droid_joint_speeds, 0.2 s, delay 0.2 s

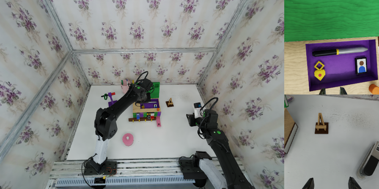R joints -5 46 34 -26 -10 -8, 277 -297 180, 80 11 -59, 13 -99 0, 49. L joints -37 121 116 -60 -7 -38, 411 13 178, 41 -17 -90, -1 -98 19, 19. Camera -118 48 884, 64 -2 -77, -2 -100 0

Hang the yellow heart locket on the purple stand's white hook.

[0.00, 0.00, 0.00, 0.00, 0.00, 0.00, 0.48, -0.02, 0.11, 0.07, -0.07, -0.01, 0.03, 0.79]
